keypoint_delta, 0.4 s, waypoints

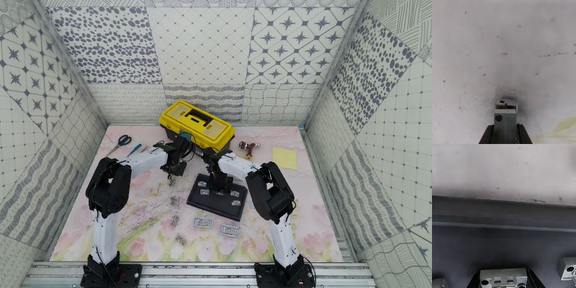R 19 863 429, 0 100 -2, 98 0 -22, 35. L -195 851 533, -12 94 32, 94 21 -25, 20. Camera 886, 0 77 63, 100 0 0

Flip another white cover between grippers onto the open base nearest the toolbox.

R500500500507500498493500501 L500504501490497503512503497
